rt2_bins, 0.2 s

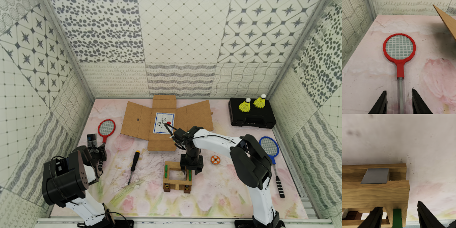R 232 -38 35, -25 2 -97, -8 -100 0, 49. L 362 424 54, 89 7 -45, 9 -100 0, 34. Camera -109 49 882, 64 1 -77, 0 -100 0

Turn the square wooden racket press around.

0 126 127 124 127 130 127 117 128 128 128 128 128 128 160
